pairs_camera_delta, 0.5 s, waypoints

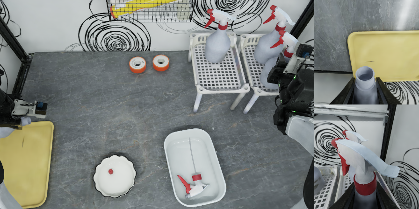R 411 -150 783, 20 -81 55, 98 18 -9, 34. L -444 56 797, -2 50 87, 10 86 -50, 37. Camera 845, 0 -50 -87

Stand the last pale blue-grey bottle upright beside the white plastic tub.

R: position x=+2 y=+0 z=-2 rotation rx=-0.1 ry=+0.0 rz=+0.5 grip=+40 | L: position x=+26 y=-22 z=+6 rotation rx=+7.4 ry=+1.5 rz=-6.2 grip=-7
